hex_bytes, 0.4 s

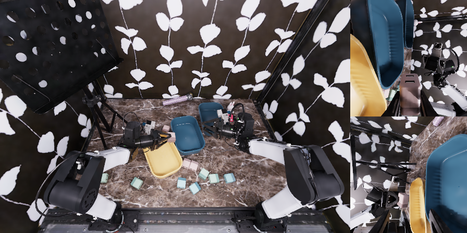R 158 608 437, -90 20 39, 28 95 15, 55. L -29 640 389, 90 28 35, 27 -96 6, 28. Camera 789, 1 77 64, 100 -1 0

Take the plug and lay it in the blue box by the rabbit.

79F7AF8C39347908816C58B28589536BC7C181EFFF
